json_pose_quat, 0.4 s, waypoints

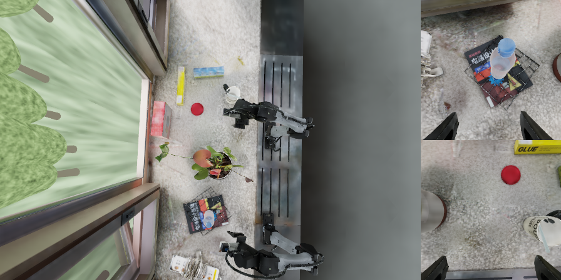R 278 -363 313, 46 -2 -89, -3 -100 0, 93. L 285 283 294, 63 -11 -77, -18 -98 -1, 68. Camera 397 -149 1437, 0 -7 -100, -100 -4 0
{"right": {"position": [0.278, -0.363, 0.313], "rotation": [0.005, 0.971, -0.015, 0.239], "gripper": 0.093}, "left": {"position": [0.285, 0.283, 0.294], "rotation": [0.027, 0.937, -0.086, 0.339], "gripper": 0.068}}

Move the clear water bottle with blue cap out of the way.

{"left": {"position": [0.348, 0.242, 0.278], "rotation": [0.042, 0.911, -0.085, 0.401], "gripper": 0.065}}
